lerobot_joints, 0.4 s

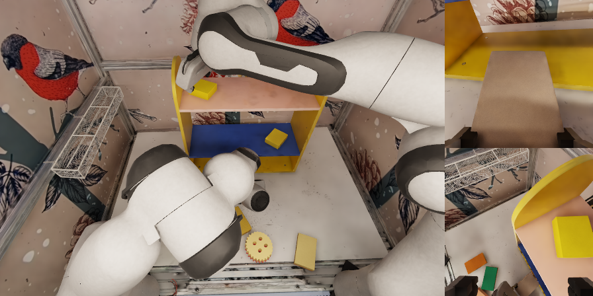R joints -28 15 31 -77 -4 109 35, 465 137 543, 17 30 -94, 87 -50 0, 77. L joints -32 35 41 -131 69 159 -84, 401 24 61, 65 23 -73, 20 -97 -13, 57. Camera -88 73 894, 64 0 -77, -1 -100 -1
{"right_j1.pos": -28.2, "right_j2.pos": 14.5, "right_j3.pos": 30.5, "right_j4.pos": -76.8, "right_j5.pos": -3.6, "right_j6.pos": 109.0, "right_j7.pos": 34.7, "right_grip.pos": 98, "left_j1.pos": -32.5, "left_j2.pos": 35.4, "left_j3.pos": 40.6, "left_j4.pos": -131.0, "left_j5.pos": 69.4, "left_j6.pos": 159.1, "left_j7.pos": -84.3, "left_grip.pos": 73}

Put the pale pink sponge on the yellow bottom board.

{"right_j1.pos": -28.2, "right_j2.pos": 14.5, "right_j3.pos": 30.5, "right_j4.pos": -76.8, "right_j5.pos": -3.6, "right_j6.pos": 109.0, "right_j7.pos": 34.7, "right_grip.pos": 100, "left_j1.pos": -32.8, "left_j2.pos": 34.6, "left_j3.pos": 43.8, "left_j4.pos": -133.0, "left_j5.pos": 84.5, "left_j6.pos": 155.7, "left_j7.pos": -102.4, "left_grip.pos": 69}
